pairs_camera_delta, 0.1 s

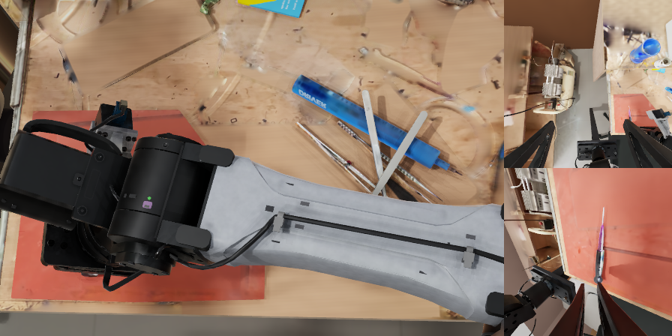R -159 76 668, -43 26 86, 90 15 41, 19. L -402 -140 488, 7 -19 98, 100 1 -7, 95. Camera 702, -7 -30 -95

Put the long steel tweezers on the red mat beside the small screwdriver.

R: position x=+26 y=-19 z=-32 rotation rx=+6.1 ry=-0.6 rz=-11.9 grip=+1 | L: position x=+0 y=+0 z=+0
